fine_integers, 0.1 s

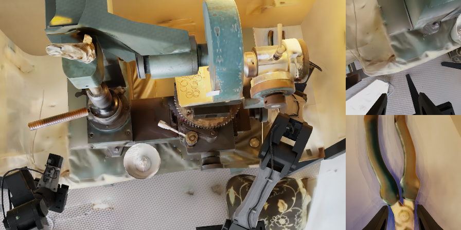R 530 -485 -37, 66 -10 -75, -17 -99 -1, 42. L 187 251 160, 38 -14 -91, -35 -94 0, 45. Camera 35 -55 1367, 26 -3 -97, -10 -99 0
53014,-48549,-3739,28801,-2453,10957,4155,18703,25072,16047,29553,-5268,6294,4473

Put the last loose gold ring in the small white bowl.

52990,-48702,-2305,28570,-2462,11371,4204,18693,25066,16040,29553,-5268,6294,4458
